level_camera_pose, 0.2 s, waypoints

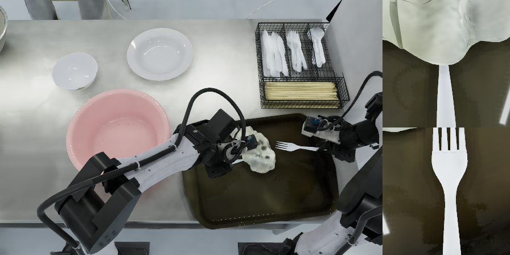R 351 768 306, -35 93 11, 31 0 95, 11. L 87 800 275, 41 91 9, 27 -2 -96, 13. Camera 846, -1 90 44, 100 1 0
R588692326465593511531500595011 L522700319541591509527498404013

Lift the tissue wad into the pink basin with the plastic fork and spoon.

R589684327467593513529497596000 L520701318542590509528497404000
